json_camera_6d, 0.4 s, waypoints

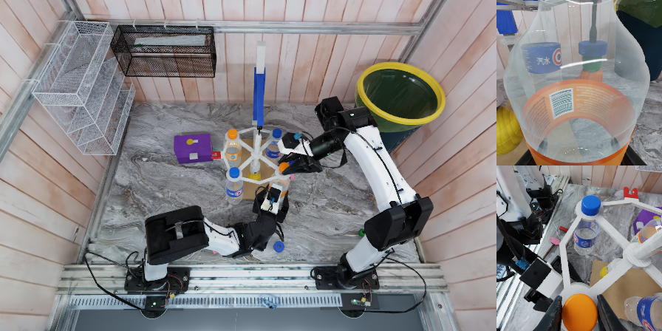R 104 3 766, -78 45 43, -21 -84 50, 29. L 94 83 888, 37 -75 54, 93 33 -16, 56. Camera 947, 1 -50 -86
{"right": {"position": [0.104, 0.003, 0.766], "rotation": [-0.591, -0.303, -0.748, -0.205, -0.840, 0.502], "gripper": 0.029}, "left": {"position": [0.094, 0.083, 0.888], "rotation": [0.058, -0.566, -0.822, 0.928, 0.334, -0.164], "gripper": 0.056}}

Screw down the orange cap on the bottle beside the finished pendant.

{"right": {"position": [0.112, 0.000, 0.764], "rotation": [-0.594, -0.321, -0.737, -0.173, -0.844, 0.507], "gripper": 0.023}, "left": {"position": [0.093, 0.088, 0.897], "rotation": [0.058, -0.569, -0.820, 0.929, 0.333, -0.165], "gripper": 0.016}}
